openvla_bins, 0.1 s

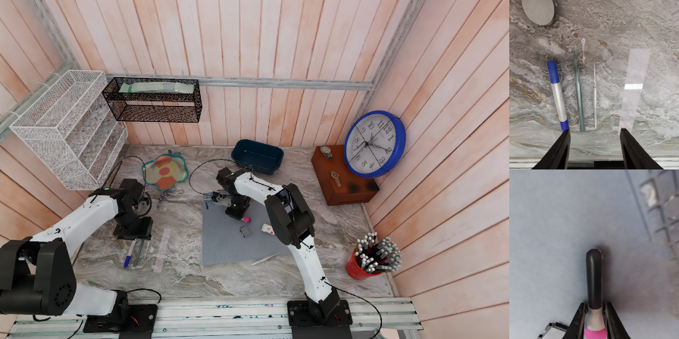R -64 191 930, -3 64 76, 40 -69 60, 20. L -395 237 792, -5 65 76, 100 2 5, 49. Camera 853, 4 -64 -77

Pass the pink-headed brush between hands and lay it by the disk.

128 126 126 128 127 128 36 128 128 128 128 128 128 141
